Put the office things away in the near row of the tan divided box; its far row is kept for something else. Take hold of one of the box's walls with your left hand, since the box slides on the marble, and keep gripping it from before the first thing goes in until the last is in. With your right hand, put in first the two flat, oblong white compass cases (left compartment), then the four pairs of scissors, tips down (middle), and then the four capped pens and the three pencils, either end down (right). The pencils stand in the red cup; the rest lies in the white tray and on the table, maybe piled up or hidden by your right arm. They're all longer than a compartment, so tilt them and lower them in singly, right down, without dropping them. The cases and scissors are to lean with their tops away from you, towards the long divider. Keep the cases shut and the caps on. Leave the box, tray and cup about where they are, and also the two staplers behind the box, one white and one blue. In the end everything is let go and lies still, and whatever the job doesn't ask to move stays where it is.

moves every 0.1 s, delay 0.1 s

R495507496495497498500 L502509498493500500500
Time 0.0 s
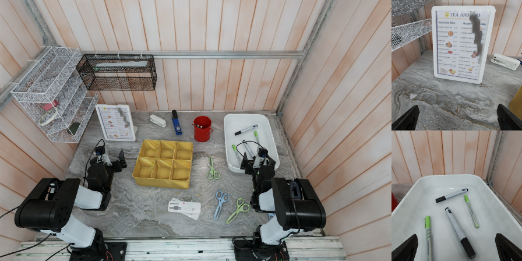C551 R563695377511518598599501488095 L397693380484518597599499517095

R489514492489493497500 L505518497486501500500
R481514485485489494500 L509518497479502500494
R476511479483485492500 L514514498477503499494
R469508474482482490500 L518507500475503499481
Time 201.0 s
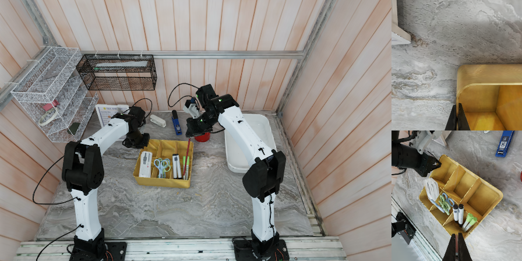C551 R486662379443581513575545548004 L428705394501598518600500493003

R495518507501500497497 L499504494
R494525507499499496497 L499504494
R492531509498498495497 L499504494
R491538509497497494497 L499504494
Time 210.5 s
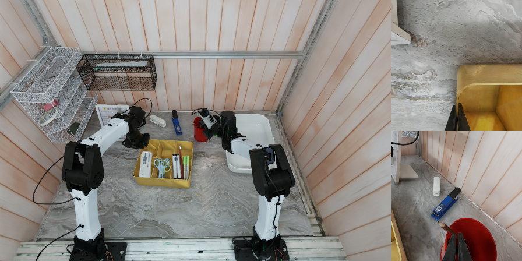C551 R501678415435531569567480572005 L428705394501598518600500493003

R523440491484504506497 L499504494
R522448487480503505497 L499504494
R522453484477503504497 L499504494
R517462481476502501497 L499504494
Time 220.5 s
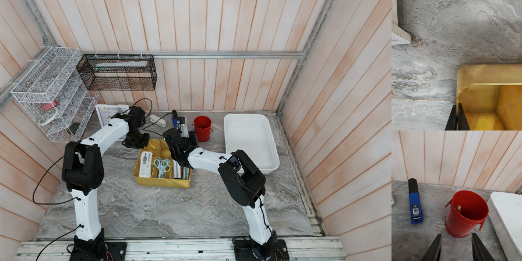C551 R489683403524532592596475484037 L428705394501598518600500493003

R505485503508507499500 L499504494
R505486502506506500500 L499504494
R504487501505505500500 L499504494
R504488501505505500500 L499504494
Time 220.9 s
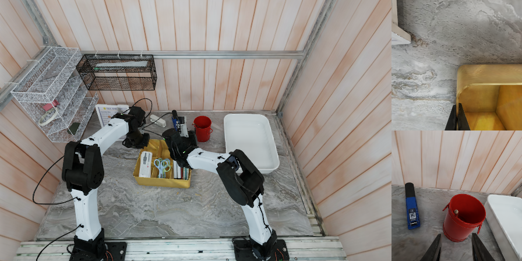C551 R489682404526528592595475481037 L428705394501598518600500493003

R504489501505505500500 L499504494
R504489501505505500500 L499504494
R504489501504504500500 L498504494
R504489500504504500500 L499504494
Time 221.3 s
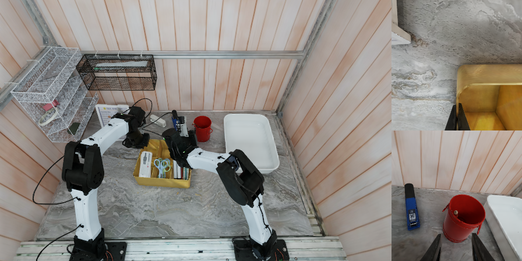C551 R489682404526528592595475481037 L428705394501598518600500493003

R504489500504504500500 L499504494
R504489500504504500500 L499504494
R504489500504504500500 L499504494
R504489500504504500500 L499504494
R503490501504504501500 L499504494
R502491501504503501500 L499504494
R501494501503502501500 L499504494
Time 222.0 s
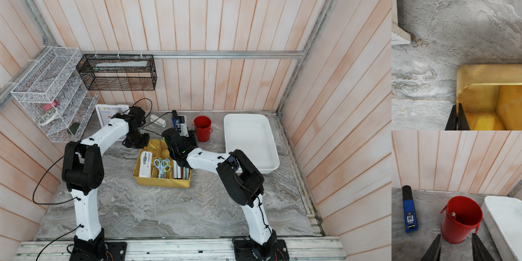C551 R490680404529526592594475478037 L428705394501598518600500493003

R501497500 L498504494
L499504494
L499504494
L499504494
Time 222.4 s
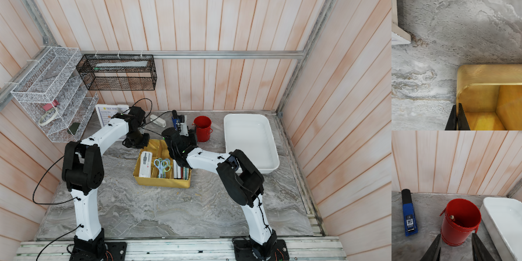C551 R490679404529524592594476476037 L428705394501598518600500493003

L498504494
R501505510500499501500 L499504494
R500509520501497502500 L499504494
R504516530500496502500 L499504494
R507521536499496501500 L499504494
R510518536499497501500 L499504494
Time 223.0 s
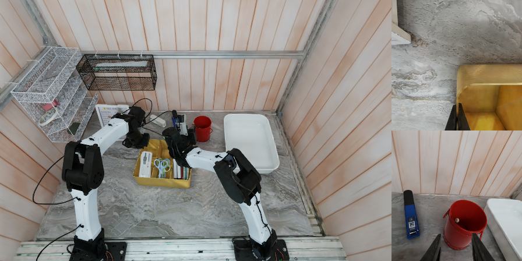C551 R489682408528524593595476478037 L428705394501598518600500493003

R508512532499497501500 L499504494
R504507526500497502500 L499504494
R502504523500497502500 L499504494
R500503516499497503500 L499504494
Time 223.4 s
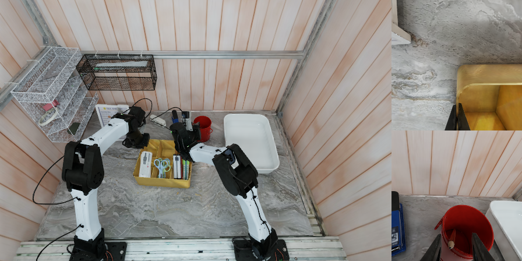C551 R494686418529525592594476477037 L428705394501598518600500493003

R501503512497498503500 L498504494
R501503507497498502463 L499504494
R502505505496498502463 L499504494
R502509503496498501484 L499504494
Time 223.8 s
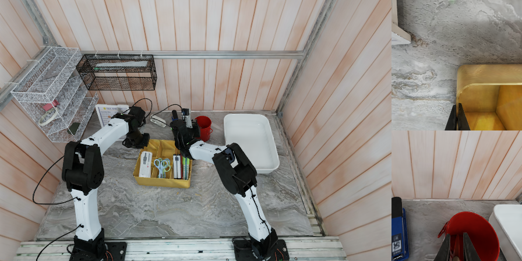C551 R493685420528525593595478478011 L428705394501598518600500493003

R502509503496498501500 L498504494
R502509502496498501500 L499504494
R502509502496498501500 L499504494
R504505497491498501497 L499504494
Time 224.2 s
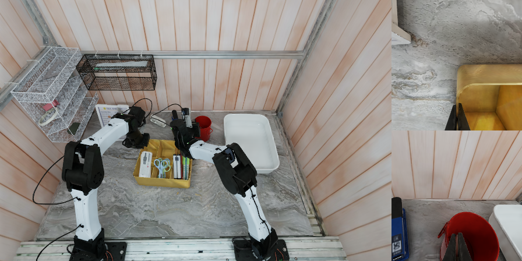C551 R493685420528525593595478478004 L428705394501598518600500493003

R507501492486498502497 L499504494
R509485487483498503497 L499504494
R511471482482498505497 L499504494
R513457479483499506497 L499504494
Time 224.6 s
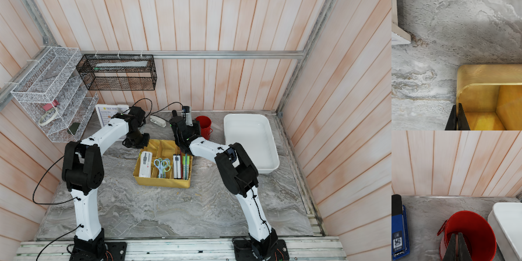C551 R494683420527533590595477480004 L428705394501598518600500493003

R513445478485499509497 L499504494
R515441477485500509497 L499504494
R517445474484500508497 L499504494
R514450473482497509497 L498504494
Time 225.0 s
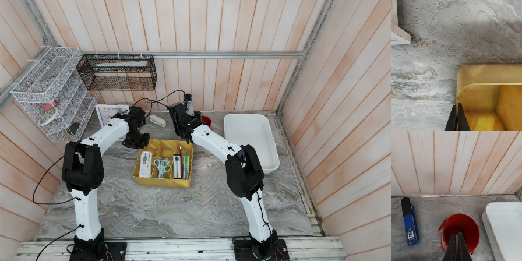C551 R494666416524544587597482482004 L428705394501598518600500493003

R511455471480494509497 L499504494
R509470465478490510497 L499504494
R507491460476488510497 L499504494
R506526452471487506497 L499504494
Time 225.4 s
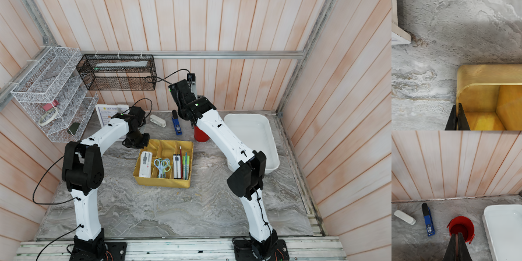C551 R494643411512552585599495490004 L428705394501598518600500493003

R504532445470487506497 L499504494
R506518451477490507497 L499504494
R505508450479492510497 L499504494
R503507449478492512497 L498504494
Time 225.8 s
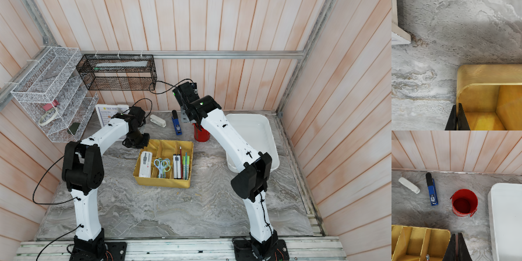C551 R494652399501572569600496502004 L428705394501598518600500493003

R503508457481494510497 L499504494
R501511458480493510497 L499504494
R499512459478493510497 L499504494
R501508466482495508497 L499504494
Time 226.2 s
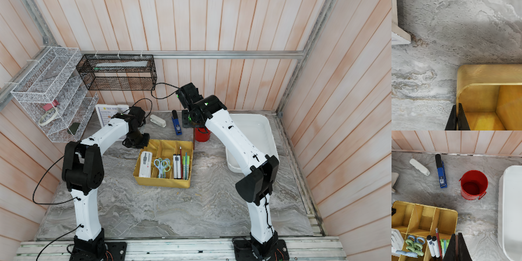C551 R492655388489583555599507510004 L428705394501598518600500493003

R497506468482495509497 L499504494
R494504471483495510497 L499504494
R494502474485495510497 L499504494
R494506478486495508497 L499504494
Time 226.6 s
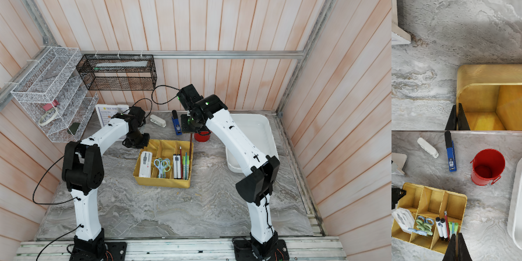C551 R489656382481587545598514514004 L428705394501598518600500493003

R494509482486496506497 L499504494
R495509484487496505497 L499504494
R495510487488497505497 L498504494
R498511488489497503497 L499504494
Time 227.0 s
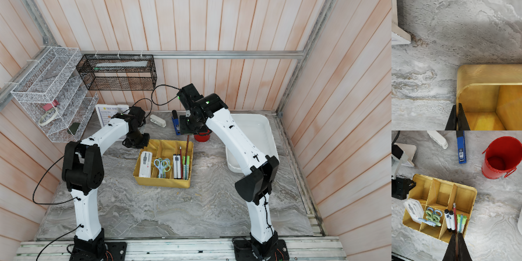C551 R486657379473589537596522518004 L428705394501598518600500493003

R498511489490498503497 L499504494
R498511490490497503497 L499504494
R498510490491497502497 L499504494
R500509491492498502497 L499504494
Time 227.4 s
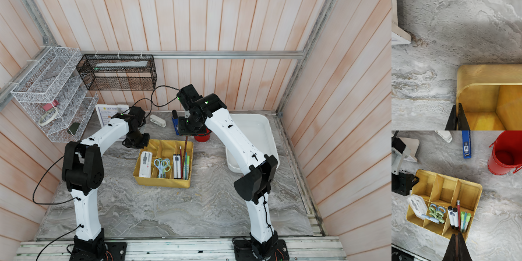C551 R485658378470590532595525519004 L428705394501598518600500493003

R501508492493499501497 L499504494
R503506493493499501497 L499504494
R504506494494499500497 L499504494
R504506494494499500497 L498504494
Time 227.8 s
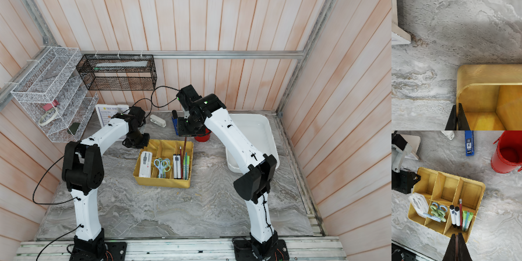C551 R484659377469590530595526519004 L428705394501598518600500493003

R504505494494499500497 L499504494
R504505493495499500497 L499504494
R505504494495500500497 L499504494
R505505494495500500497 L499504494
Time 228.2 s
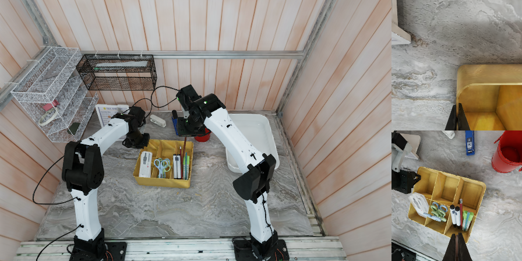C551 R483659377469590530595526519004 L428705394501598518600500493003

R505505494495500500497 L499504494
R505505493495500500497 L499504494
R505505494495500500497 L499504494
R505505494495500500497 L499504494
R505505494495500500497 L499504494
R505505494495500500497 L499504494
R505505494495500500497 L499504494
R505505494495500500497 L499504494
R504505494495499500497 L499504494
R502503495497499500497 L499504494
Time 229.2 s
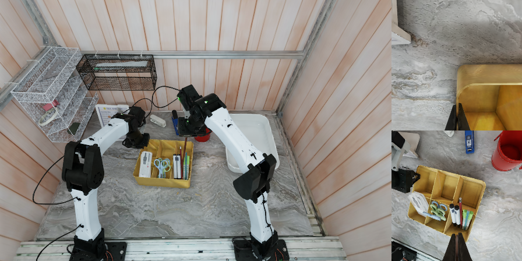C551 R484660377469591528595527518004 L428705394501598518600500493003

R501502496 L498504494
R501501496 L499504494
R501501497 L499504494
R501500497 L499504494
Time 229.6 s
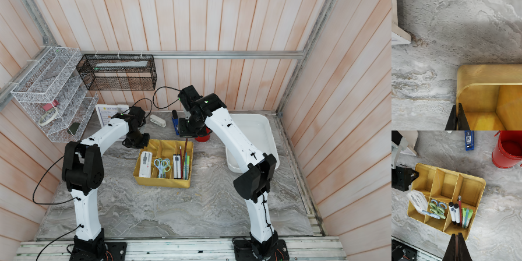C551 R485660376469591526595527518004 L428705394501598518600500493003

R501499498 L499504494
R500498498 L499504494
R500497498 L499504494
R500497498 L498504494
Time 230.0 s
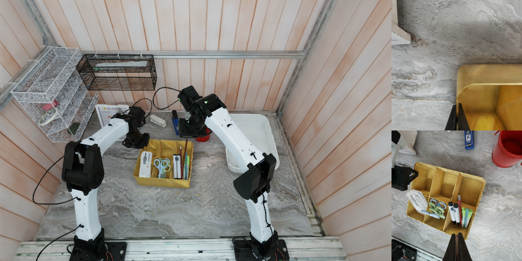C551 R485661376469591526595527518004 L428705394501598518600500493003

R497505500499497501497 L499504494
R494513501499495501497 L499504494
R492524502497492501497 L499504494
R490531503496491501497 L499504494
R490532505496491502497 L499504494
R489535506496490502497 L499504494
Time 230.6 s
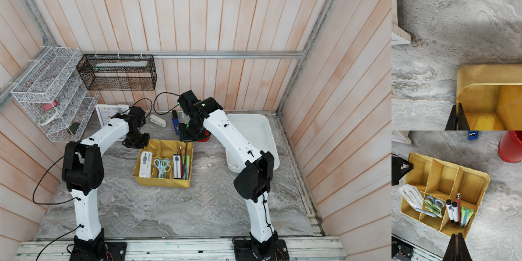C551 R484668376468593519594527522004 L428705394501598518600500493003

R488539505495490501497 L499504494
R488540505495490501497 L499504494
R488539504495490501497 L499504494
R489538503495491501497 L498504494
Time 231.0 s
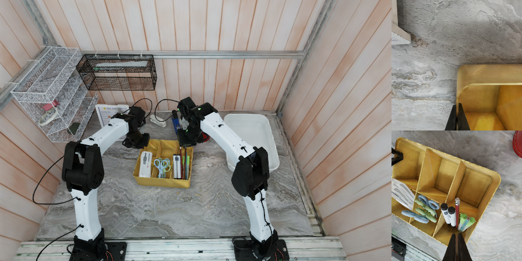C551 R482680376468594511592528528004 L428705394501598518600500493003

R492532503496493500497 L498504494
R494528502496494500497 L499504494
R495517501498496500497 L499504494
R497511503 L499504494
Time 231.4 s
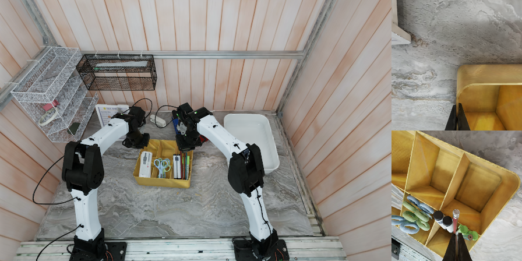C551 R480689376468595504590530531004 L428705394501598518600500493003

R498507503500498500514 L499504494
R499506502500499500513 L499504494
R499506502500499500510 L499504494
R499506501 L499504494
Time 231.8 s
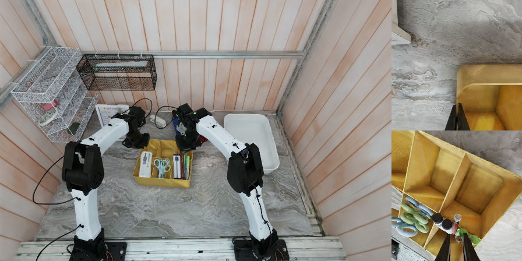C551 R480690377467594503590530533016 L428705394501598518600500493003

R500506501 L499504494
R500506500 L499504494
R505497497498499499500 L499504494
R510489494496500497500 L499504494
R510477498501505496506 L499504494
